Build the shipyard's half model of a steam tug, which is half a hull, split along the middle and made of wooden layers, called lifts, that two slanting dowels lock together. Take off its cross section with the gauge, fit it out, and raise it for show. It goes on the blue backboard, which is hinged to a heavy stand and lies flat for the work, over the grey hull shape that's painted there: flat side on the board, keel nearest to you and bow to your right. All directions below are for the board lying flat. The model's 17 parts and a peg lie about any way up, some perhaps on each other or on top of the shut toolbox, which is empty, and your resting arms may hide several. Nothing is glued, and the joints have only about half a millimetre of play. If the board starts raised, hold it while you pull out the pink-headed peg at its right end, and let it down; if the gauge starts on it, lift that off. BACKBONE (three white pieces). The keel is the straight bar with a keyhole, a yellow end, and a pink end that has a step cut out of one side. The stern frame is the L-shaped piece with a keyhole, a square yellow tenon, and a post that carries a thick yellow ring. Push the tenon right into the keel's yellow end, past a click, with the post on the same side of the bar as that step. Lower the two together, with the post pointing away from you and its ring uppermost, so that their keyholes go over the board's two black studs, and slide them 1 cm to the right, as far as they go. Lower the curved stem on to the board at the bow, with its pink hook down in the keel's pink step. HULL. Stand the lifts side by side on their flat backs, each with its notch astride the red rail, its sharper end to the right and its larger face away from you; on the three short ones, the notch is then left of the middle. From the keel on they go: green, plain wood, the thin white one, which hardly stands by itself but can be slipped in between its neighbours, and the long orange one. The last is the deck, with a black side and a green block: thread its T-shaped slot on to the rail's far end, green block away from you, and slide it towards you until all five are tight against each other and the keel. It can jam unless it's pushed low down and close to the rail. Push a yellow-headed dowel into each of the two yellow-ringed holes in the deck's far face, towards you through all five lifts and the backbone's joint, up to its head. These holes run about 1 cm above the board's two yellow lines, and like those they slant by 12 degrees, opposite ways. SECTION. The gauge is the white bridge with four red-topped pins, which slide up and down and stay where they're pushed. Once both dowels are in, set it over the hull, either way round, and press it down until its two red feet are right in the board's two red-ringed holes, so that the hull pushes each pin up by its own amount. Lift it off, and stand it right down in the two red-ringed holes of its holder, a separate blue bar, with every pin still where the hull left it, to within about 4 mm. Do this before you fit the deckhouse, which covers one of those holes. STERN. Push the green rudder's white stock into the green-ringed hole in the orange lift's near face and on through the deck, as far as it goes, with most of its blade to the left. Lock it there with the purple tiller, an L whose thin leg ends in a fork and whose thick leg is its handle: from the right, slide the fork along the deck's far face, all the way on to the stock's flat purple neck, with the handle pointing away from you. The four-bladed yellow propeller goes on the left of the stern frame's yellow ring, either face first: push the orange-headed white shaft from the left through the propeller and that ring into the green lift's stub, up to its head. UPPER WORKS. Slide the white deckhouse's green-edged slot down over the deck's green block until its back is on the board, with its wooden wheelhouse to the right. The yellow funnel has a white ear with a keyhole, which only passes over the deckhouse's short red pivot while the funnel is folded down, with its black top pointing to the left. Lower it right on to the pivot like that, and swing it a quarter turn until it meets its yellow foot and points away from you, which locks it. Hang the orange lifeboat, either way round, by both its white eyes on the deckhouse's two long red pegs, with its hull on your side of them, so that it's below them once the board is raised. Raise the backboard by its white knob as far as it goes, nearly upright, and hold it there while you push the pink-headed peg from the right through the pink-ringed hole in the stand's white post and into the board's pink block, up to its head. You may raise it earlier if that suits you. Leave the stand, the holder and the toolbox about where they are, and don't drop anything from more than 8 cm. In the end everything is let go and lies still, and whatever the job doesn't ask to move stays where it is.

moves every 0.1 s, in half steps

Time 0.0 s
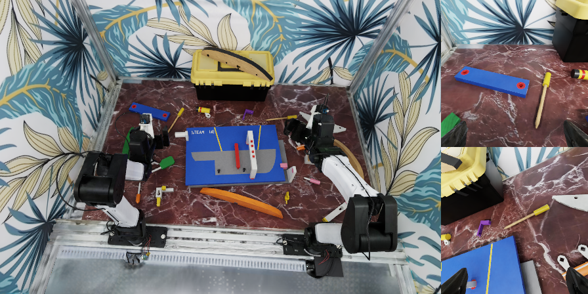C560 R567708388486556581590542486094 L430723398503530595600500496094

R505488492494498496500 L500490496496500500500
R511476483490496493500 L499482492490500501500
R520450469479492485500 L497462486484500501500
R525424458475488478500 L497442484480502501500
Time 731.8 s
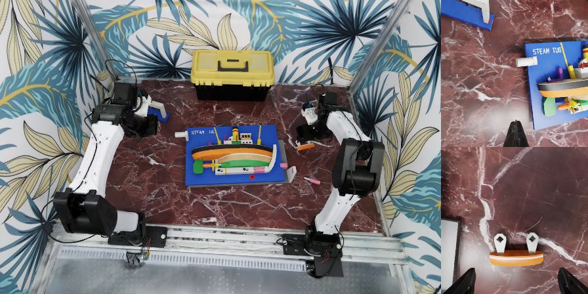C560 R584732389495596526597499523079 L440693373523587543597478493000

L504502506
L502502506
L502502506
L500502506
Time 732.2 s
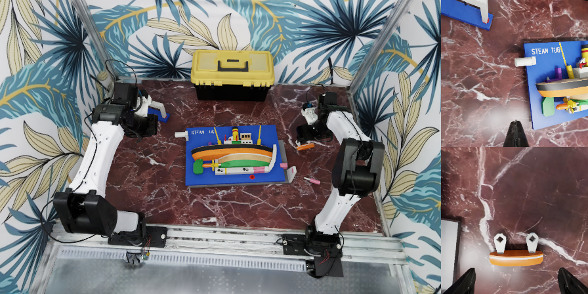C560 R584731389495596526597499523079 L440693373524587543597477493000

L500502506
L500502506
L500502506
L500502506
L500500506
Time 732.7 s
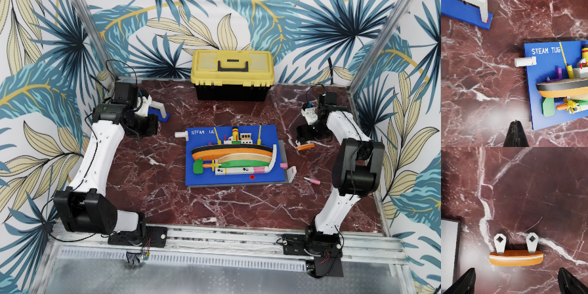C560 R584731389495596526597499523079 L440693374524587542597477493000

L500498504
hold
hold
hold
R498522506
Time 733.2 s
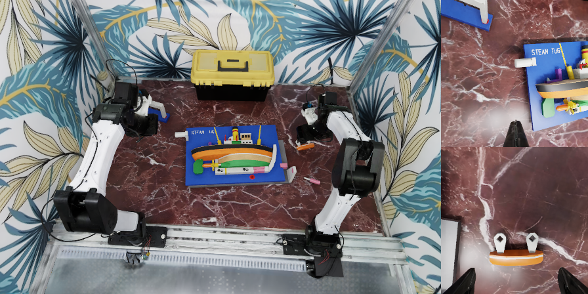C560 R584732389495597526597499523079 L440693374524587542597477493000

R499538512498498500500
R499548516
R497548516
R497536514502498502500
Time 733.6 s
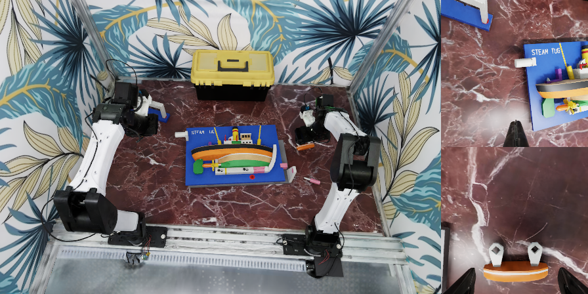C560 R585738391495597523597499523079 L440693374524587542597477493000

R497530512
R497526508
R494526504
R494526502
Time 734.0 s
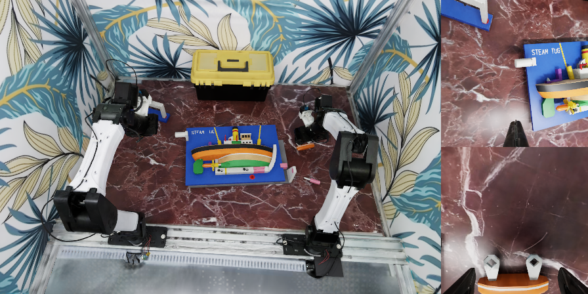C560 R585741393495597524597499523079 L440693374524587542597477493000

R494528500
R492530499
R492526497
R494520496
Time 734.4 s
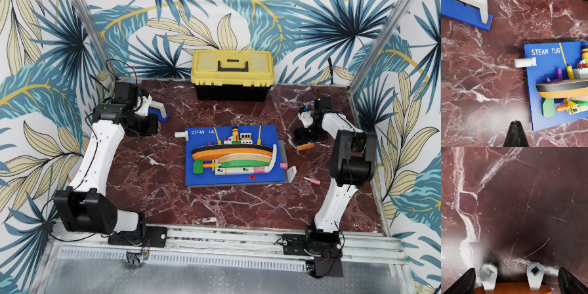C560 R585743393495597524597499523079 L440693374524587542597477493000

R494514496
R496512494
R494512494
R493512492
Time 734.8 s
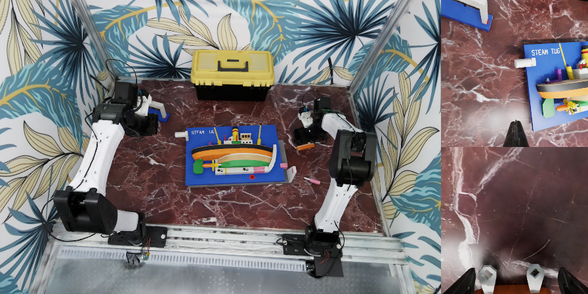C560 R585744393495597525597499523079 L440693374524587543597477492000

R494510494
R496506496
hold
hold
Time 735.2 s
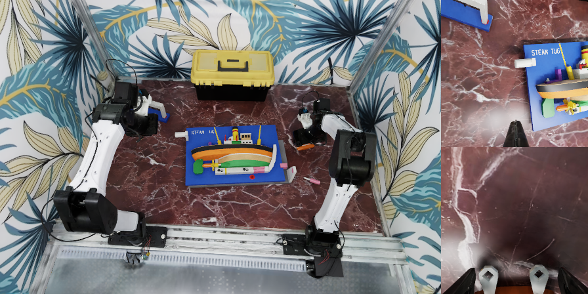C560 R585745393494597524597500523079 L440693374524587543597477492000

hold
R500500500498500500460
R500500500498500500460
R500500500498500500460
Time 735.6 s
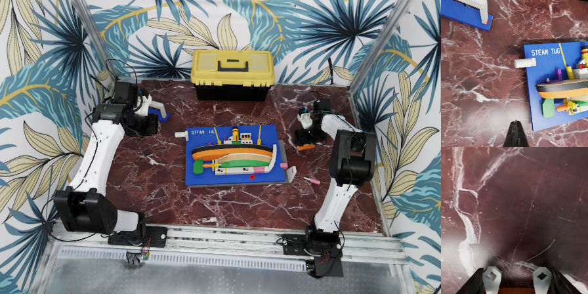C560 R584745393494597525597500523062 L440693374524587543597477492000

R500500500498500500460
R500500500500500500460
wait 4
R498474498
R498448498
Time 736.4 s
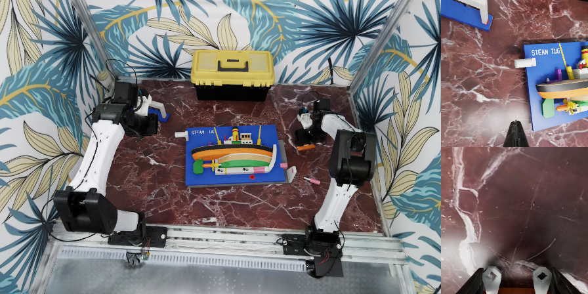C560 R584745392494597523597500523062 L440693374524587543597477492000

R456424499500504500490
R414406502504506500490
R374396498506510500490
R359390495508514499490
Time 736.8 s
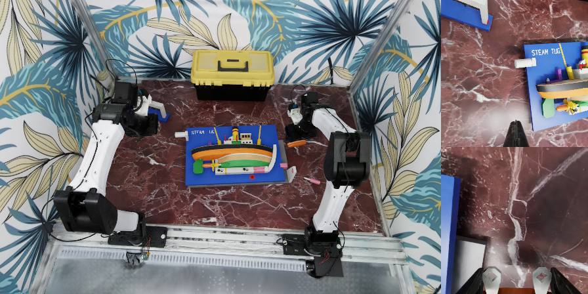C560 R569736392492597521597502526062 L440693374524587543597477493000

R365394495508522499490
R371402494506526498490
R371418490506530498490
R369432490504530498490
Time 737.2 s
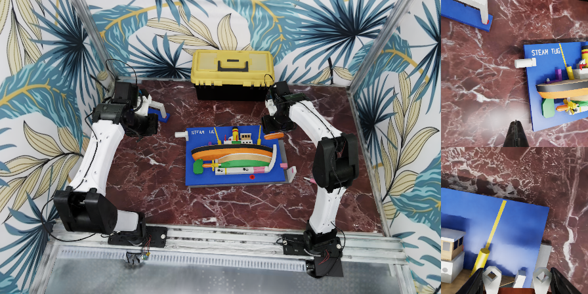C560 R544722393492597525598502522062 L440693374524587543597477493000

R367462489500530498490
R367486489498530496490
R369496488498532496490
R367494491500530496490
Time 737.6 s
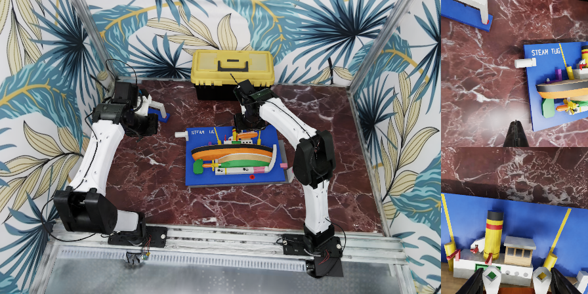C560 R518721391493597523599503515062 L440693374524587543597477493000

R401502492504528496490
R437514490504524496490
R485522489504520494490
R504518498506516494490
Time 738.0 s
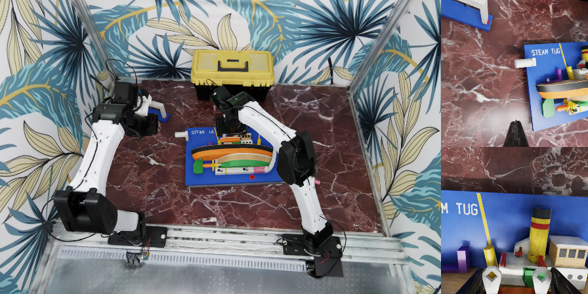C560 R505724388496597522600502509062 L440693374524587543597477493000

R510508505508512495490
R511498509508510497490
R507490514510508499490
R505488514510506499490
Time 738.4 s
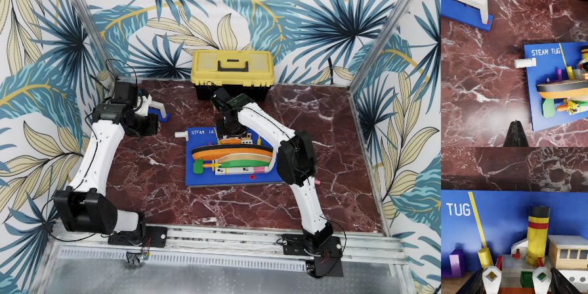C560 R506726388497598522600502507062 L440693374524587543597477493000

R507488512510506499490
R507488510508506497490
R507486508508506497490
R504484506506504500490
